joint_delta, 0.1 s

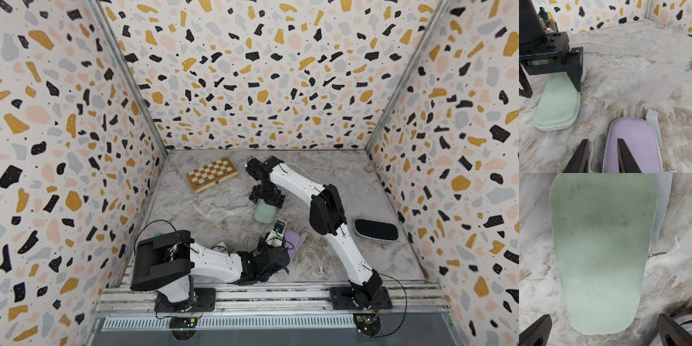R joints 42 141 130 -81 0 62, 348 14 67, -3 -1 -100, -33 -94 2, 93. L joints -79 90 34 21 -48 -26, 194 -25 120, 84 -39 -37, -42 -91 0, 24. Camera -145 62 870, 64 -2 -77, -1 -100 1

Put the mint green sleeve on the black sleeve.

R500496463541498518501 L500500500500500500501
